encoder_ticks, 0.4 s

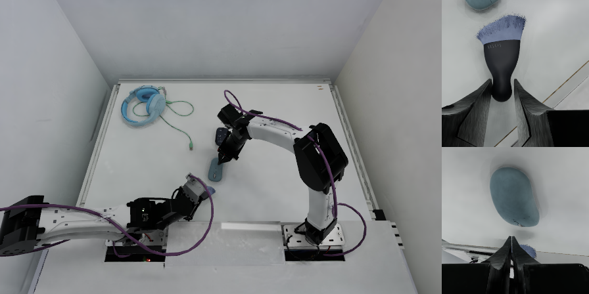R joints 38 113 82 -45 -14 70, 263 14 78, 1 33 -94, -48 -83 -29, 0. L joints -78 49 11 -6 -28 -23, 112 102 57, 59 -53 -61, -67 -74 -1, 25. Camera -110 13 856, 49 0 -87, 0 -100 0
2486,3339,2977,1542,1887,2849,0,1157,2601,2178,1979,1730,1789,25

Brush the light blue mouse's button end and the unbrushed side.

2476,3337,2921,1639,1862,2901,0,1189,2688,2157,2081,1739,1794,0
